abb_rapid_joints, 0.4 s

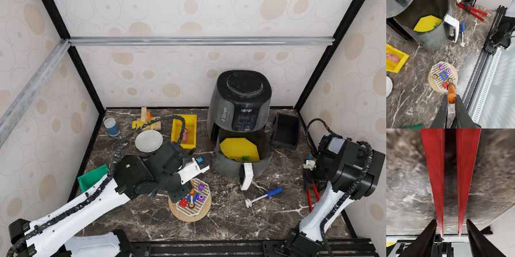R joints -30 117 75 -66 9 -24, 235 -472 15, -35 3 -94, -10 -100 0, 54. L joints -55 66 72 -62 6 9, 155 60 258, 23 -51 -83, -91 -42 1, 14. Camera -121 58 884, 63 -2 -78, -2 -100 1
T_ROB_R: MoveAbsJ [-29.7,117.2,75.3,-66.2,8.7,-23.7], vmax, fine, tool0;
T_ROB_R: g_MoveTo 53.6;
T_ROB_L: MoveAbsJ [-55.1,66.3,72.1,-62.0,6.3,9.1], vmax, fine, tool0;
T_ROB_L: g_MoveTo 14.4;

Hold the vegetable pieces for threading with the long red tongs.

T_ROB_R: MoveAbsJ [-29.7,117.2,74.9,-66.1,8.7,-23.7], vmax, fine, tool0;
T_ROB_R: g_MoveTo 21.2;
T_ROB_L: MoveAbsJ [-55.1,66.0,72.1,-61.6,6.3,9.1], vmax, fine, tool0;
T_ROB_L: g_MoveTo 0.0;
